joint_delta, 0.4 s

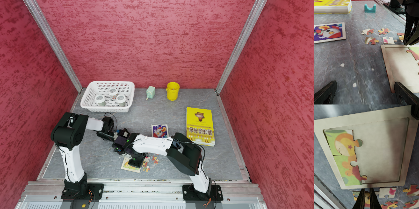R joints 66 115 83 -60 0 -6, 141 26 29, -3 -4 -100, 96 -29 -2, 7. L joints -10 117 54 -31 67 95, 258 104 15, -19 -90 -40, -98 21 1, 93. Camera -118 -66 866, 63 0 -78, 1 -100 1

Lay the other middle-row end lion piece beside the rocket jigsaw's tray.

R405431408537505571493 L500501493518472507501
